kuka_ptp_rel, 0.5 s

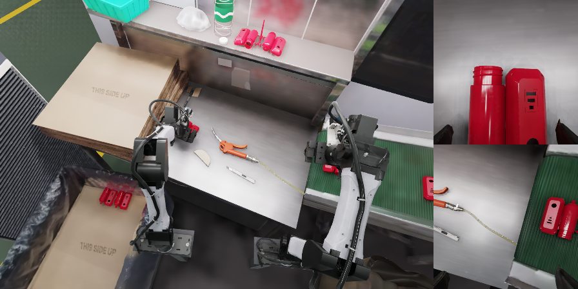R joints -14 77 100 -84 -6 -10, 276 -277 319, 52 -1 -86, -2 -100 0, 92. L joints 5 119 77 -15 16 22, 504 228 30, 55 -22 -81, -37 -93 0, 91. Camera -106 35 962, 51 4 -86, 9 -100 2

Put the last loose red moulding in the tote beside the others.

R: GRIP(91.8)
L: PTP_REL {A1 -0.09, A2 0.64, A3 0.23, A4 0.32, A5 -0.21, A6 0.18}
L: GRIP(91.5)
